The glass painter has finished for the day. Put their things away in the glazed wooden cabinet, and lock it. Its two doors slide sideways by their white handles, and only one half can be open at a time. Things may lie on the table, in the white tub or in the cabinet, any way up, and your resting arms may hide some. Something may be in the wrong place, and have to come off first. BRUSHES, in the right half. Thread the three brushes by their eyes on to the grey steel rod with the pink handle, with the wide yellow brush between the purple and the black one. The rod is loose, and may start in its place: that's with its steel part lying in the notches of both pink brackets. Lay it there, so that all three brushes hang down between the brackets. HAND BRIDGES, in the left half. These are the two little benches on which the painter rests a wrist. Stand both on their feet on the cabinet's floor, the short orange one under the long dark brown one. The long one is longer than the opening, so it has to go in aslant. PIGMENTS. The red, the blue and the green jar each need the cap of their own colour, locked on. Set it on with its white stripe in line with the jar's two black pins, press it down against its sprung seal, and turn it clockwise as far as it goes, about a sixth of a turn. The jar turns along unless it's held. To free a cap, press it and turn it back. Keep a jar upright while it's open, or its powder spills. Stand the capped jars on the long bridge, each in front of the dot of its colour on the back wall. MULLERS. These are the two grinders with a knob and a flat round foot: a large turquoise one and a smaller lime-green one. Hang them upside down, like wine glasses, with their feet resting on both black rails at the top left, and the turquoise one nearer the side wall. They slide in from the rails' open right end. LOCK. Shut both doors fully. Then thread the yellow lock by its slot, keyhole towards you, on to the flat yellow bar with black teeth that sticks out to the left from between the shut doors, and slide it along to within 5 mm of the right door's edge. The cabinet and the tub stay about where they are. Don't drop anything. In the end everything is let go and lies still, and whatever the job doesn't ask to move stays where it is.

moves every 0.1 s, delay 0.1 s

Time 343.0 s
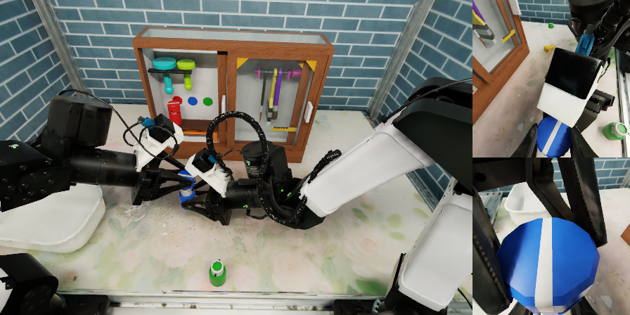C542 R475601332407533517518500598034 L480584331583546530533503406033

L498507500497499502490
L498509500497499502490
L499510500496499502490
L499512501496499502490
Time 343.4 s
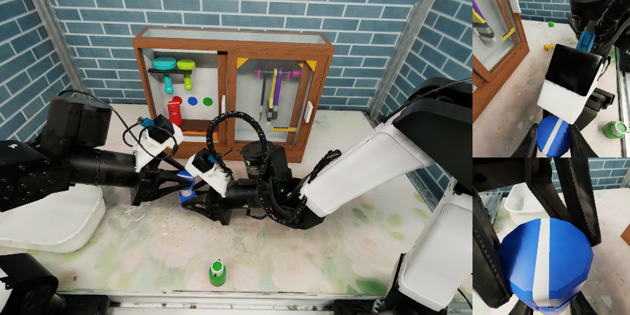C542 R475601332407533517518500598034 L479585331583547530533503406033

L500514501495499503490
L500514501495499503490
L499513500495499503490
L499512500496499502490
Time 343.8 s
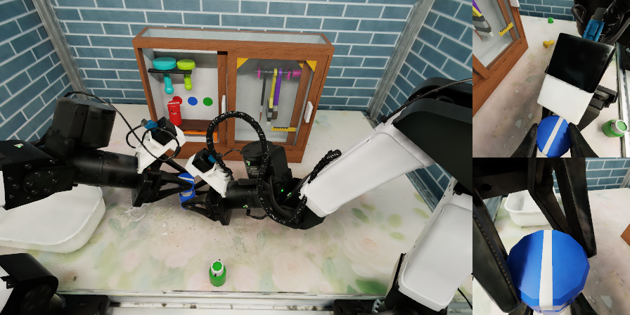C542 R475601332407533517518500598034 L479587331582549529533501406033

L499510500497499502490
L500510501497499502490
L500509501497499502490
L500509501497499502490
